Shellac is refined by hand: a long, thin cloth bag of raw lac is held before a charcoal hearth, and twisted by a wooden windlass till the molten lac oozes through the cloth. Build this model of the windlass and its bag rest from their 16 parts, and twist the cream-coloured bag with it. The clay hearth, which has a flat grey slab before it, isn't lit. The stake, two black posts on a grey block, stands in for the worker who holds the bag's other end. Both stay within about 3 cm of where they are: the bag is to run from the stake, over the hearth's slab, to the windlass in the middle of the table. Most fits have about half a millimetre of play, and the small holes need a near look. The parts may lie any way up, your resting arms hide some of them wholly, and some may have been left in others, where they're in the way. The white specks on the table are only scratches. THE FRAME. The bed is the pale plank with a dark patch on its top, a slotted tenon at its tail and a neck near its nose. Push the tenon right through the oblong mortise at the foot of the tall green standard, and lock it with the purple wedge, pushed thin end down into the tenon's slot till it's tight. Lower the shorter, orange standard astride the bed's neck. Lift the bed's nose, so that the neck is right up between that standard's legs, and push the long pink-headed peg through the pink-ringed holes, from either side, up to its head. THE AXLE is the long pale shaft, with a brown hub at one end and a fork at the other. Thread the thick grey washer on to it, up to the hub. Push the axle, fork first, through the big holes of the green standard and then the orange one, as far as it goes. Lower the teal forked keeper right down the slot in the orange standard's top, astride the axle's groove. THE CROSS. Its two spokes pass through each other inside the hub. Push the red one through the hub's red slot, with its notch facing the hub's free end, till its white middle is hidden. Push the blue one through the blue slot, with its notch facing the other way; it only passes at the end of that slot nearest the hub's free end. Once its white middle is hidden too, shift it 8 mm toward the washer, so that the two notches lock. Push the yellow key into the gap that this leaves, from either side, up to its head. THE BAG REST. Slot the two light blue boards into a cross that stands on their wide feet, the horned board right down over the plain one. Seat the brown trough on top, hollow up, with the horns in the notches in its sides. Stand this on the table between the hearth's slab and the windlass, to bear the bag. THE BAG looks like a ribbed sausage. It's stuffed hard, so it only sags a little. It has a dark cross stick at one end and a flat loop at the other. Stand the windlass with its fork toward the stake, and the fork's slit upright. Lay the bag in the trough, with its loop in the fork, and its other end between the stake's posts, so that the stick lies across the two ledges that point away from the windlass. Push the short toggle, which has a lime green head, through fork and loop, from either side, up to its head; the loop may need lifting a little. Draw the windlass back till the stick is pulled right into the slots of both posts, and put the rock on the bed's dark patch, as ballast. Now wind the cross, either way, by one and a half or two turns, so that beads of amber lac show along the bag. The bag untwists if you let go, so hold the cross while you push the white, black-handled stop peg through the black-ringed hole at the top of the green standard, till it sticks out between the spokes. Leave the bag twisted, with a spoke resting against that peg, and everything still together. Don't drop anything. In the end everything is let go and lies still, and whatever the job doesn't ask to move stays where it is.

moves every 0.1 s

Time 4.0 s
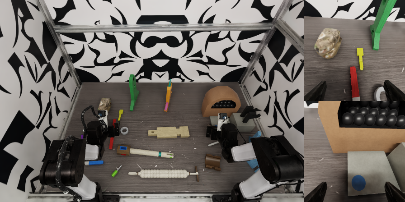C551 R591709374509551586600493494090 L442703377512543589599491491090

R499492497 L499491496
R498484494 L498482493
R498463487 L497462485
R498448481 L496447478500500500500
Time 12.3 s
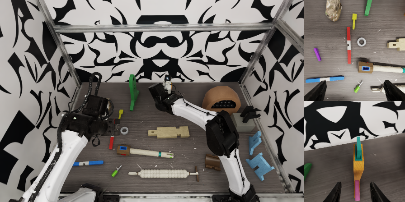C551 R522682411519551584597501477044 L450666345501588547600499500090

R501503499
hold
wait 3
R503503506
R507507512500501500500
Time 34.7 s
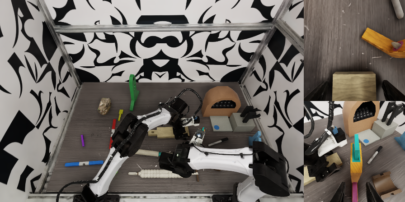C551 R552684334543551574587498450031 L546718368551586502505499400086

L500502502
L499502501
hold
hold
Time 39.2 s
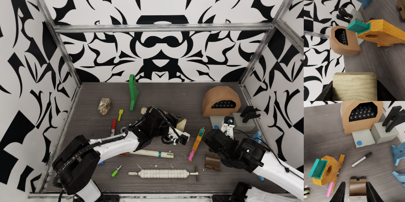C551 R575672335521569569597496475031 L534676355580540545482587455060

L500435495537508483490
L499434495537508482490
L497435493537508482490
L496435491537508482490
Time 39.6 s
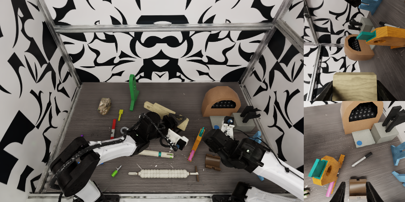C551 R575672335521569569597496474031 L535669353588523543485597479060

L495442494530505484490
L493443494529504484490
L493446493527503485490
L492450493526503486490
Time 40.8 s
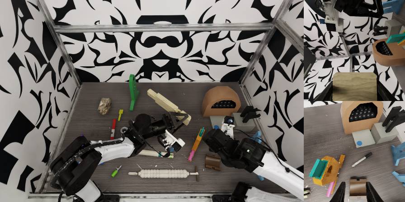C551 R575671335521569569597497474031 L536654349594493532501598520060

L492480499509498493490
L492481499508497493490
L492482500507497493490
L492482500506497493490
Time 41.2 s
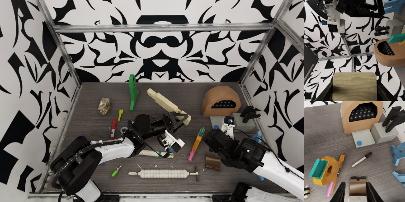C551 R575672335521569569597497474031 L535653348595491531502597522060

L492482500506497494490
L494483500505498494490
L495485500504498495490
L496487500503498496490
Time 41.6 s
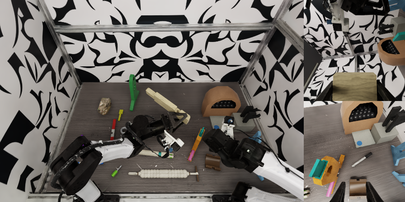C551 R575672335521569569597497474031 L534651348594487532505596526060

L497491501502498498490
L498494500
L499497500
hold
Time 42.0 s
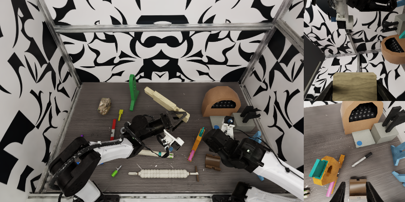C551 R575672335521569569597497474031 L534649348593484533507596528060

hold
L501502500
L501502500
L501502500
L501502500
L501502500
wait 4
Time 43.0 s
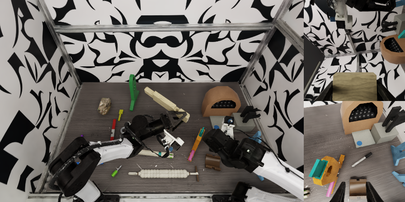C551 R575671335521569569597497474031 L534649348593485533506596527060

hold
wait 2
R496493502500497503500
R492486505499495506500
R484472509497490512500
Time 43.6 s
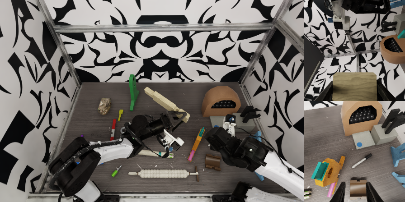C551 R575668336519569570597499475031 L534649348593485533506596527060

R475463512495485517500
R468459512493480520500
R463461512492477521500
R460464510491475520500
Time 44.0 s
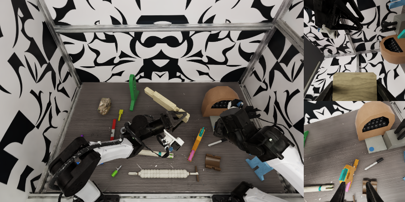C551 R570652342498572569597519484031 L534649348593485533506596527060

R458465509491473521500
R457465507491473521500
R457464506491473522500
R457469505491472522500
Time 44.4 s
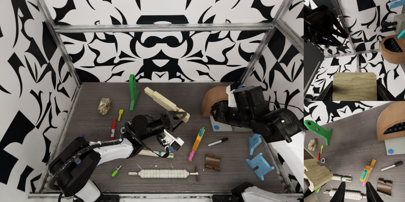C551 R562639348472572563593537499031 L534649348593485533506596527060

R458473504491473523500
R458482503491473524500
R458486502492473524500
R458491503493473525500
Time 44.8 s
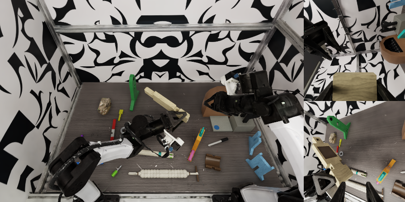C551 R554634352447569550583556510031 L534649348593485533506596527060

R459493504494473526500
R459495506495474527500
R460497508497475527500
R460504509497475528532
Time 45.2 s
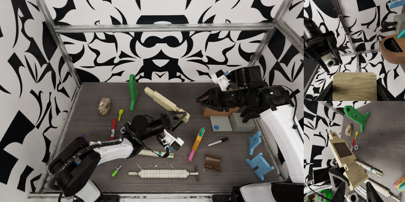C551 R546635355426558534566573519038 L534649348593485533506596527060

R462509510497475528532
R464511511497476528526
R465510511498476528510
R468508509498478528513
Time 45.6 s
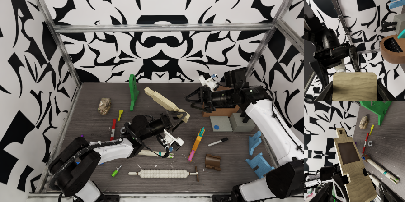C551 R536642360411542516545586523073 L534649348593485533506596527060

R472505506498479526508
R476502503499481523500
R483497499501485517500
R485498497500487515500
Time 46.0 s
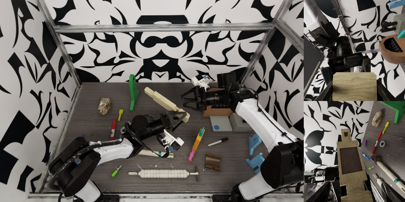C551 R531645364404526506527593525079 L534649348593485533506596527060

R486499495500487513500
R486503495498487512500
R486506495497488511500
R487507494497488511500
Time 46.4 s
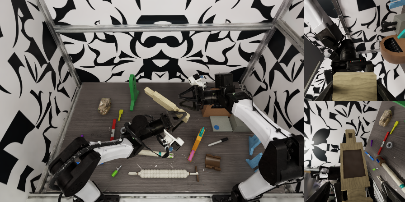C551 R528645365402519501518595526079 L534649348593485533506596527060

R488506494498488510500
R488505495499488510500
R491504494499490508500
R493504491499491506500
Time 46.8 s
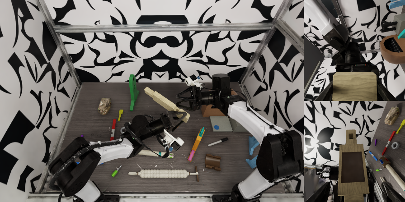C551 R526646366401512497511596525079 L534649348593485533506596527060

R495502490499492504500
R496503490499492504500
R496504490499492503500
R496505490499493503500
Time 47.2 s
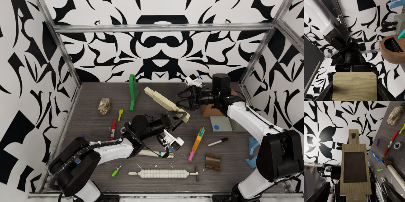C551 R526646366401510495509596526079 L534649348593485533506596527060

R497506492498494502500
R498505495499496501500
R500501498
hold
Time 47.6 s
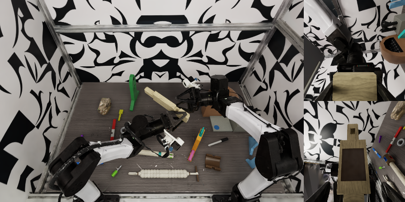C551 R525647364401509490506597525079 L534649348593485533506596527060

hold
hold
hold
hold
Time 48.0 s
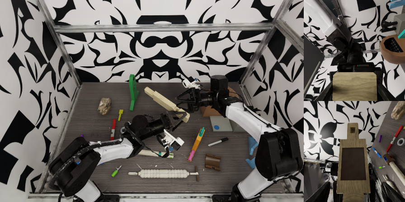C551 R525647364401509490506597525079 L534649348593485533506596527060

hold
R500498501
R500497501
R495497500
R490498500
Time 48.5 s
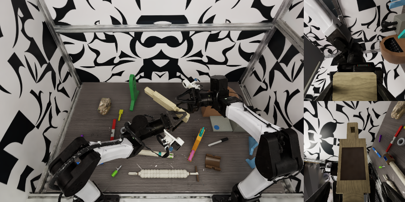C551 R525647363401509489506597525079 L534649348593485533506596527060

R483498499502500500500
R481499500
R482501501
R486502504501502500500
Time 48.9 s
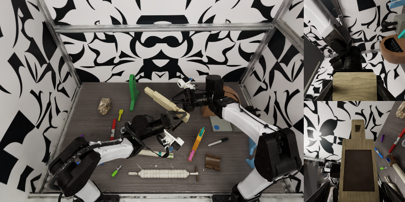C551 R519646362401509487505596528079 L534649348593485533506596527060

R489504505
R490506505499503499500
R490506505499503499500
R490505504499503499500
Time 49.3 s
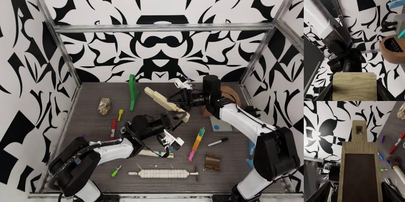C551 R516646361401509487505596529079 L534649348593485533506596527060

R490505504
R493505505
R496505505
R498505505
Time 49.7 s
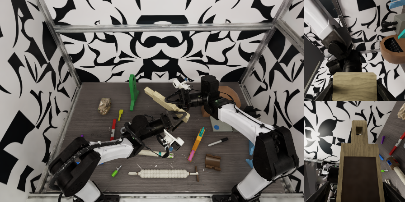C551 R514646361401510488506596529079 L534649348593485533506596527060

R499505505
R499505504
R499505504
R499505503
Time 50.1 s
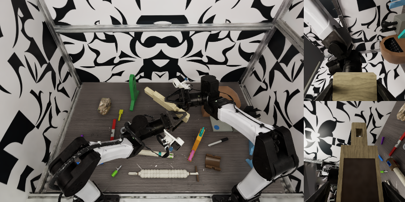C551 R514646362401509489506595529079 L534649348593485533506596527060

R499505502
R500504501
R500503500
R500502499
